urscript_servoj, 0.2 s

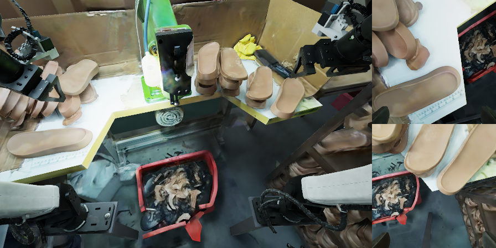R joints -12 78 97 -85 -5 -12, 273 -351 229, 42 1 -91, 2 -100 0, 94. L joints 16 77 89 -84 8 36, 258 363 191, 33 -4 -94, -34 -94 -8, 94. Camera -87 3 483, 62 -3 -79, -4 -100 1
servoj([-0.2054, 1.3582, 1.6963, -1.4794, -0.0934, -0.2073]) # right
rq_move(0) # right
servoj([0.2830, 1.3471, 1.5562, -1.4672, 0.1338, 0.6290]) # left
rq_move(0) # left

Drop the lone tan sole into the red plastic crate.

servoj([0.3251, 1.3747, 1.4749, -1.4590, 0.1866, 1.0051]) # left
